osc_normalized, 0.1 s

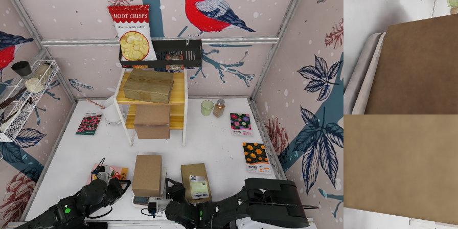R 154 -34 90, 80 45 -39, 44 -1 90, 46. L 166 132 96, 63 -56 -53, 20 -54 81, 0. Camera -128 -56 876, 65 0 -76, -1 -100 -1

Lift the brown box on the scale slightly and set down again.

[0.003, -0.006, -0.001, -0.002, -0.005, -0.005, 0.00, 0.000, 0.000, 0.000, -0.003, 0.003, 0.003, 1.00]
